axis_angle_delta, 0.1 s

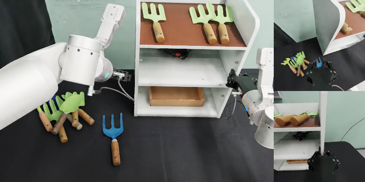R 553 -149 216, 98 -5 -21, -5 -100 0, 11. L 506 223 255, 66 -21 -72, -30 -95 0, 29. Camera 0 197 719, 69 -5 -72, -4 -100 3

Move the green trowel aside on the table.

right rotation: 0.85 -0.41 0.32 0.1; gripper: 0.0
left position: 0.0 3.0 -2.7; rotation: 0.32 0.89 0.34 1.7; gripper: 2.9
